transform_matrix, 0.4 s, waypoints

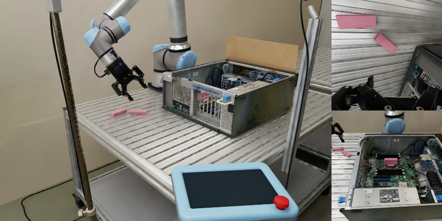R 248 -353 107, 47 40 -79, -11 91 40, 86. Camera 1218 -1045 525, -70 61 -39, 66 75 0
matrix: -0.876 -0.105 0.471 0.248 0.107 0.910 0.401 -0.353 -0.471 0.402 -0.785 0.107; gripper: 0.086

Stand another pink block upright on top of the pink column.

matrix: -0.706 -0.068 0.705 0.128 -0.050 0.998 0.046 -0.408 -0.707 -0.003 -0.708 0.047; gripper: 0.085
